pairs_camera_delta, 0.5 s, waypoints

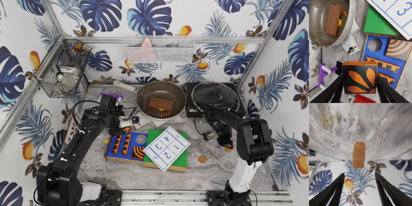R 409 208 876, 63 64 43, 25 -70 67, 67. L -153 114 825, 32 26 91, 10 95 -30, 64. Camera 902, 1 -62 -78

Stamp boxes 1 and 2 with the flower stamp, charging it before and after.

R: position x=-5 y=-4 z=-4 rotation rx=+1.1 ry=+0.0 rz=+1.7 grip=+1 | L: position x=+0 y=+0 z=+0 rotation rx=+0.0 ry=-0.2 rz=+0.2 grip=-41
